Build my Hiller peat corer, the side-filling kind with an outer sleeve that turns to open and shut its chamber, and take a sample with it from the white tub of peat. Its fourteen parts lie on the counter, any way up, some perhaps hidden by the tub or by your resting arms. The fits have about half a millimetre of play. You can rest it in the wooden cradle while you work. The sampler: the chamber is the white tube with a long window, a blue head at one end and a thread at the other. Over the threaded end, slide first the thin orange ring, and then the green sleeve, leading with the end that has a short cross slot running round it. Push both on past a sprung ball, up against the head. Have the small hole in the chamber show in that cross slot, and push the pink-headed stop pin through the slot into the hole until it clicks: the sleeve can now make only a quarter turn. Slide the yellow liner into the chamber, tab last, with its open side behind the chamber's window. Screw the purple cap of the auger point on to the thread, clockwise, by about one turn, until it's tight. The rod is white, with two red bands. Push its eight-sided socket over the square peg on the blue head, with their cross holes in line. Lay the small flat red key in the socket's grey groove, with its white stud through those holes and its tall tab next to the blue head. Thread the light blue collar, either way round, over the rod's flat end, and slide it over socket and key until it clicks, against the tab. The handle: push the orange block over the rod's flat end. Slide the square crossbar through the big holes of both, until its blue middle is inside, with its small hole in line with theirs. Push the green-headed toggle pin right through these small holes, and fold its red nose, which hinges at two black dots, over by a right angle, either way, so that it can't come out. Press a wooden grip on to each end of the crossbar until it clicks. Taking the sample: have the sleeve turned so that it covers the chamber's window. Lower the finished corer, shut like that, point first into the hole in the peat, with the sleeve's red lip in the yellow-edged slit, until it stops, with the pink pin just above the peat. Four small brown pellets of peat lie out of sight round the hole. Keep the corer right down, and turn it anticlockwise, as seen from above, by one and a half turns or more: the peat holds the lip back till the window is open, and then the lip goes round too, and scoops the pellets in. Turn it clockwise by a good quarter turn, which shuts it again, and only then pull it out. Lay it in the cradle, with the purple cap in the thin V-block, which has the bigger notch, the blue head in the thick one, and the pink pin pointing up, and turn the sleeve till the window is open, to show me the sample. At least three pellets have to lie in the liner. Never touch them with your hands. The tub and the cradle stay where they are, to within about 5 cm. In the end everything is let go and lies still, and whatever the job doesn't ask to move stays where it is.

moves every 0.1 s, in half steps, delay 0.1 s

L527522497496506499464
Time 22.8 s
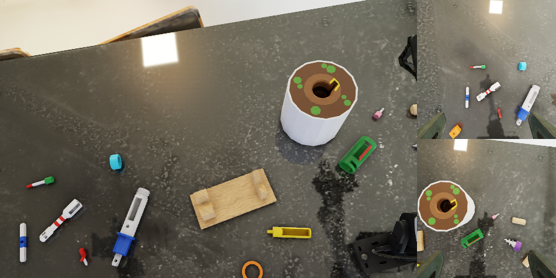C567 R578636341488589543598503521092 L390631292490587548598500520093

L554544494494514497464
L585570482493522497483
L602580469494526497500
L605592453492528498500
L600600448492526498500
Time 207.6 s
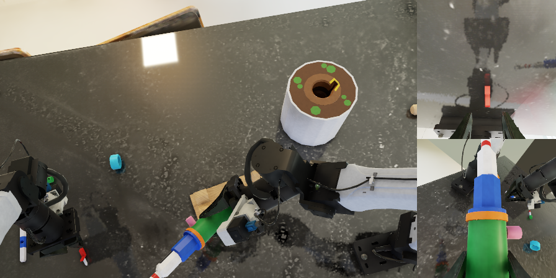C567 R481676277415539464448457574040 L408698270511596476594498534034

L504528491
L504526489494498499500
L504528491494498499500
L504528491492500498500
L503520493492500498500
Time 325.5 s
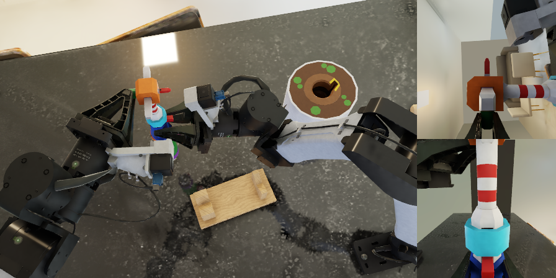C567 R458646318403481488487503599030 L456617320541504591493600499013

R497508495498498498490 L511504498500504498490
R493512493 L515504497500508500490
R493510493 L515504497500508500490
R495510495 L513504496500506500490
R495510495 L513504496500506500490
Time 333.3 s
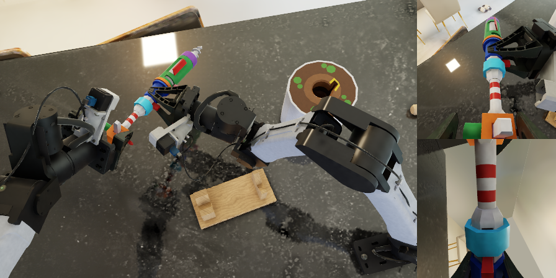C567 R450664349410487542524405520030 L440656322536563569583513446065

R503494505 L497518493
R503492507 L499516496
R505492507 L498514498
R502490509 L498512498
R502490509 L498512498
R503490507 L498512498
R503490507 L498510498
R503492507 L498510498
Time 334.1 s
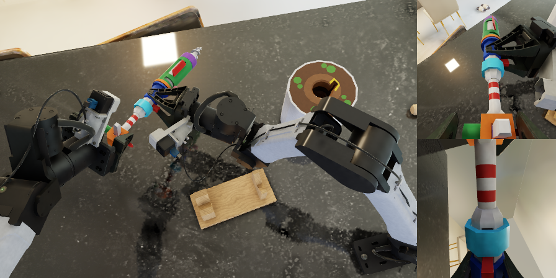C567 R450665349410488542523405520030 L440657322536563569582513445065

R503492507 L498510498
R503492507 L498508500
L499496506
R494504497503496494490 L502476513509500498500
R492504490505496495490 L504474511509500496500
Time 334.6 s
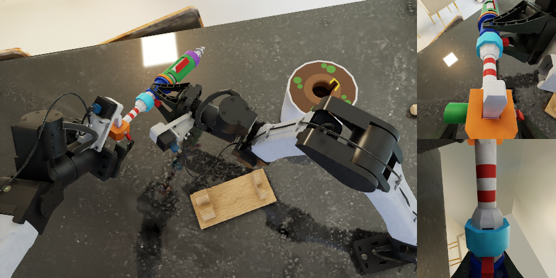C567 R452663351412485545528407523030 L439661320534568565582512444065

R492502490507496495490 L504474511509500496500
R492500490507496497490 L505476507507500497500
R494500491507496497490 L505480505507500497500
R493500493505496497490 L505480505507500497500
R495504493 L505482505
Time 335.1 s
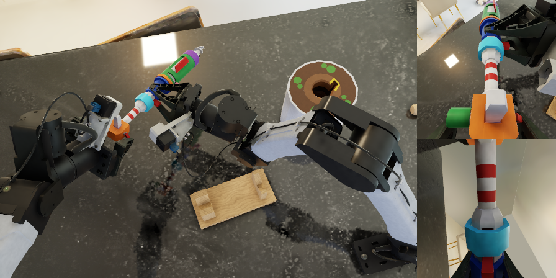C567 R451663351411486544526406522030 L439660321534566567582513445065

R497502495 L504484501
R499500496 L504486501
L504488501
L502492498
L502492500
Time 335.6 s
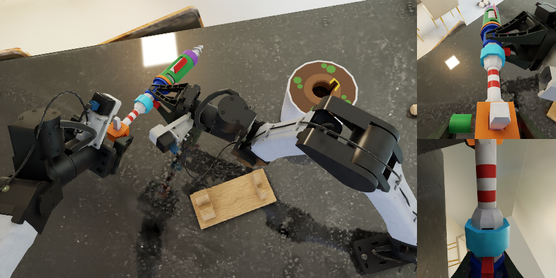C567 R451663350411486543525406521030 L439659321535565568583513445065

L502494500
hold
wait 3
L502500500
L504500501500500500492
L504500501500500500492
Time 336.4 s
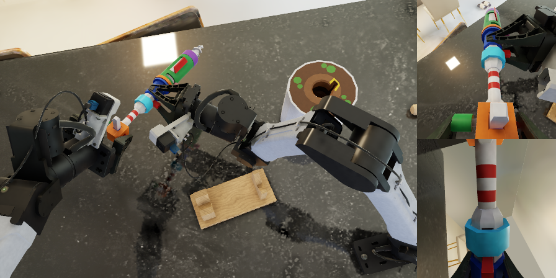C567 R451663350411486543525406521030 L439658322535564568583513446062

L504500501500500500492
L504502501500502500495
L504502501
L504502499
L504502501500502500506
L504502501
L504502499
L504502499
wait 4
L502502500498500500523
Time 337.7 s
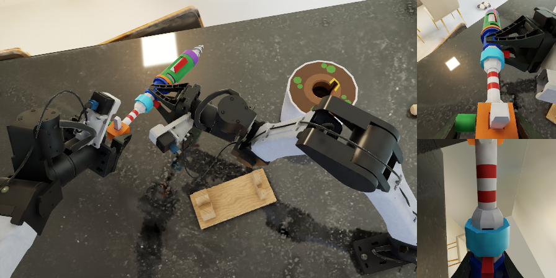C567 R451663350411486544525406521030 L439658322535564568583513445057

L500502500498500500523
L498502500498500500512
L496506501
L496506501
L494506501
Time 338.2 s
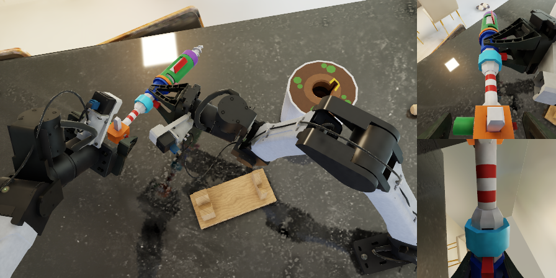C567 R451663350411486543525406521030 L440658322536564568582513445079

L487488485
L478472467500498500500
L474446466512502490500
L475420473524506480500
L489422496539520467500
L507434518550532455500
